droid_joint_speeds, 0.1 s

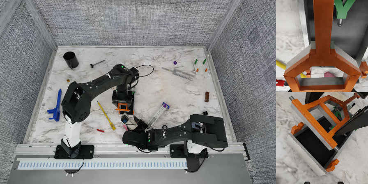R joints 85 89 34 1 52 16, 158 -5 70, 82 30 -49, 53 -71 46, 30. L joints -43 118 97 -82 9 -39, 231 52 87, -26 3 -97, -6 -100 -1, 53. Camera -144 -15 923, 48 -2 -87, -1 -100 2

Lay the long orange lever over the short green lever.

[0.00, 0.00, 0.00, 0.00, 0.00, 0.00, 0.68, 0.00, 0.13, 0.11, -0.05, 0.05, 0.01, 0.87]
